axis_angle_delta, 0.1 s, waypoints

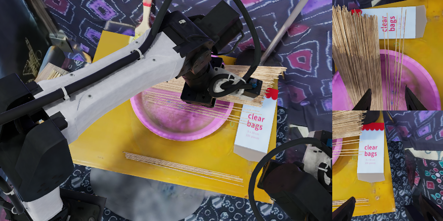R 188 -179 128, 58 -6 -81, -9 -100 1, 91. L 324 3 117, 4 -38 -92, -99 10 -8, 46. Camera 85 60 675, 31 6 -95, 20 -98 0

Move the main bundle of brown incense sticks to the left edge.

right position: 0.0 0.0 -0.1; rotation: -0.82 0.53 0.21 0.2; gripper: 9.1
left position: -0.4 -0.4 -1.7; rotation: 0.70 0.70 0.12 2.4; gripper: 4.6
